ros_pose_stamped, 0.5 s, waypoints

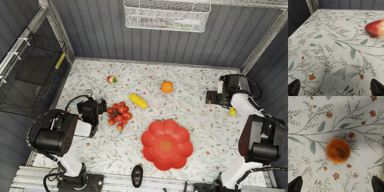R 448 -339 84, 47 -4 -88, -7 -100 0, 96. L 396 336 58, 85 31 -42, 29 -95 -10, 96. Camera -80 20 905, 53 3 -84, 8 -100 1
right_pose: {position: {x: 0.4476, y: -0.3392, z: 0.0841}, orientation: {x: 0.970, y: -0.036, z: 0.240, w: 0.011}}
right_gripper: {position: 0.0964}
left_pose: {position: {x: 0.3964, y: 0.3358, z: 0.0580}, orientation: {x: -0.838, y: -0.097, z: -0.522, w: 0.122}}
left_gripper: {position: 0.0958}

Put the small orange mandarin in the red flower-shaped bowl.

right_pose: {position: {x: 0.4878, y: -0.3427, z: 0.0191}, orientation: {x: 0.970, y: -0.035, z: 0.241, w: 0.010}}
